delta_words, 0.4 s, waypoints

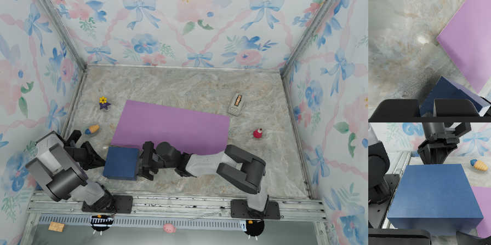R -170 925 282, -92 38 5, 6 0 100, 74. L -317 917 287, 59 78 22, 62 -60 50, 0. Camera 976, 1 88 47, 100 -2 0

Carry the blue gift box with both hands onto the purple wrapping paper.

R right 33 up 27 away 30 cw 2 tipleft 1 L right 42 up 22 away 47 tipnear 1 tipright 2
